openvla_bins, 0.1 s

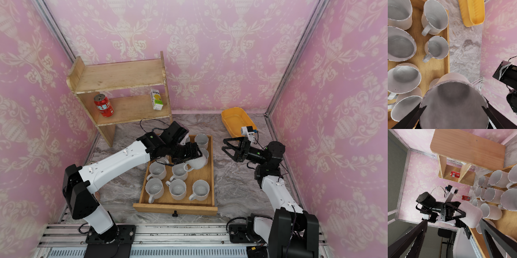R 132 69 719, -93 -30 22, 8 43 90, 94. L -3 122 761, 57 33 75, 82 -33 -47, 74. Camera 890, -1 -63 -77

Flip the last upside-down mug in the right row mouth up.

131 125 129 129 128 129 254 131 130 129 135 121 139 167
